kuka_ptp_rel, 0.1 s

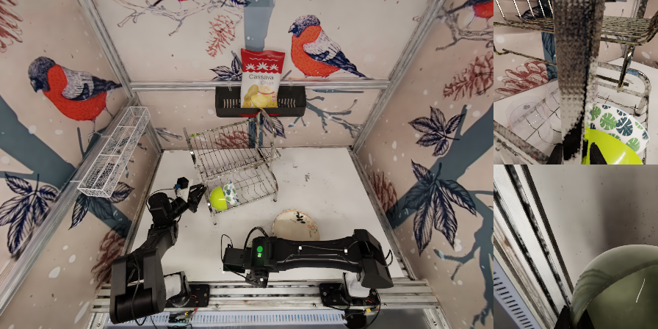R joints 84 104 86 -71 7 9, 58 27 125, 12 0 -99, 96 -26 11, 5. L joints 12 73 23 42 51 5, 346 244 202, 77 -63 -10, -63 -78 2, 21. Camera -111 62 898, 64 0 -77, -1 -100 -1

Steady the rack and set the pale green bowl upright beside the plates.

R: PTP_REL {A1 0.01, A2 0.31, A3 -1.70, A4 1.94, A5 -0.01, A6 0.01}
R: GRIP(0.0)
L: GRIP(0.0)
